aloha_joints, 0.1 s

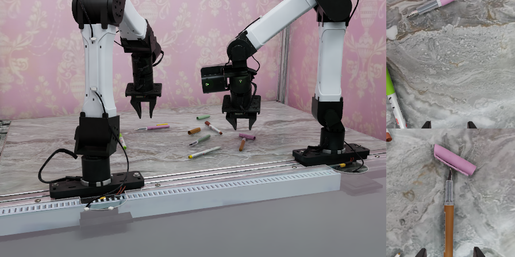R joints 68 91 53 -58 30 99, 162 -122 67, 43 -26 -87, -50 -87 2, 35. L joints -31 97 68 -42 -4 -11, 322 124 85, 30 -9 -95, -32 -95 -1, 27. Camera -898 383 376, 91 -31 -26, -32 -95 0
[-0.543, 1.696, 1.179, -0.738, -0.072, -0.188, 0.29, 1.193, 1.588, 0.926, -1.017, 0.518, 1.735, 0.38]

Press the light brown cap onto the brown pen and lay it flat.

[-0.606, 1.794, 1.352, -0.797, -0.038, -0.101, 0.30, 1.188, 1.591, 0.933, -1.015, 0.522, 1.737, 0.38]
